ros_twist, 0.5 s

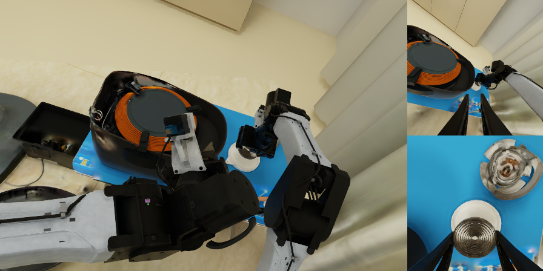R 513 -242 52, 26 -1 -97, -4 -100 0, 67. L 291 -68 293, 94 -10 -31, 10 -82 57, 22. Camera 2 1 700, 61 -11 -78, 16 -95 26

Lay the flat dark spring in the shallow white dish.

right_twist: {linear: {x: -0.001, y: -0.003, z: -0.062}, angular: {x: -0.01, y: -0.03, z: 0.02}}
right_gripper: {position: 0.064}
left_twist: {linear: {x: 0.000, y: 0.000, z: 0.000}, angular: {x: 0.00, y: 0.00, z: 0.00}}
left_gripper: {position: 0.023}
